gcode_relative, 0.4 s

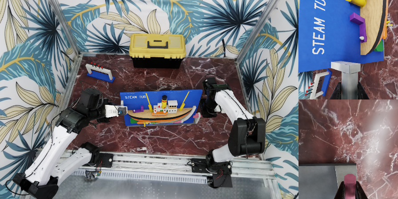R 250 -271 92, 0 -2 -100, -100 -9 0, 14. L 195 186 233, 55 -44 -71, -81 -8 -58, 22. Camera -179 10 979, 50 2 -87, 5 -100 1

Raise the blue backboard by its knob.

T1 G91 G1 X0.1 Y0.3 Z0.1 A0.1 B0.0 C0.5 S29.0
T2 G91 G1 X0.0 Y0.0 Z0.3 A0.1 B-0.2 C0.2 S33.3
